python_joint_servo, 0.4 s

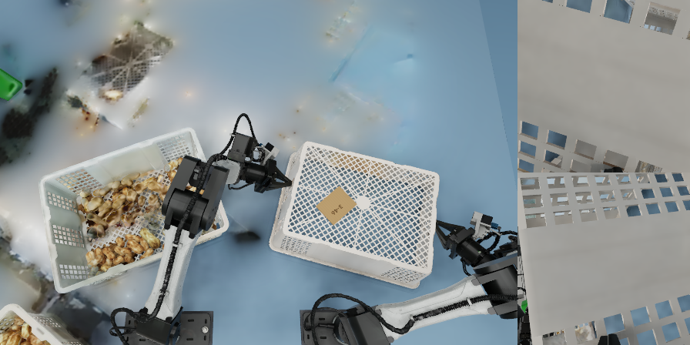R joints -71 152 96 -59 -63 -33, 264 -522 129, 78 46 -42, -30 -31 -90, 0. L joints -20 149 86 -1 66 -39, 393 -97 128, -15 -92 -36, 13 -38 92, 0. Camera 67 4 1059, 36 -1 -93, -1 -100 1
right.servo_j([-1.242, 2.649, 1.684, -1.028, -1.093, -0.582])
right.gripper.move(0.000)
left.servo_j([-0.352, 2.600, 1.505, -0.011, 1.154, -0.689])
left.gripper.move(0.000)

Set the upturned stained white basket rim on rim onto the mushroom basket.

right.servo_j([-1.224, 2.599, 1.616, -1.184, -1.115, -0.589])
left.servo_j([-0.407, 2.518, 1.456, -0.008, 1.183, -0.708])
